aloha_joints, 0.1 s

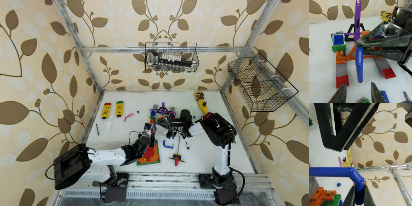R joints 29 117 47 64 -58 -86, 314 34 144, 4 100 -4, 16 3 99, 11. L joints -58 72 20 25 -32 -20, 251 69 130, 84 -37 -39, -37 -93 8, 33. Camera -124 31 871, 64 3 -77, 2 -100 -2
[-1.007, 1.258, 0.346, 0.429, -0.563, -0.356, 0.35, 0.502, 2.035, 0.816, 1.123, -1.018, -1.500, 0.12]

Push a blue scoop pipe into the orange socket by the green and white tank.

[-1.007, 1.258, 0.346, 0.429, -0.563, -0.356, 0.34, 0.503, 2.038, 0.822, 1.127, -1.019, -1.490, 0.00]
